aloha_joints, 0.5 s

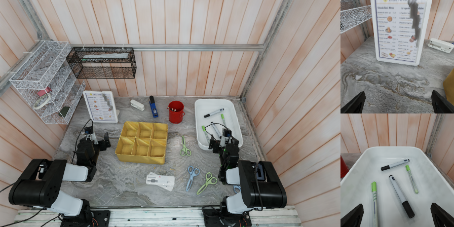R joints -4 85 10 62 2 -1, 353 -334 101, 97 -10 -24, -10 -99 1, 94. L joints -2 88 15 58 -10 -3, 373 319 100, 95 14 -27, 14 -99 -1, 93. Camera -124 -59 878, 64 -1 -77, -1 -100 0
[-0.043, 1.537, 0.262, 1.005, -0.174, -0.056, 0.98, -0.061, 1.483, 0.176, 1.078, 0.043, -0.013, 1.00]

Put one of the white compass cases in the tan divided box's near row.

[-0.147, 1.382, 0.655, 0.045, -0.175, -0.113, 0.63, 0.096, 0.950, 0.244, 0.222, -0.018, -0.222, 0.95]
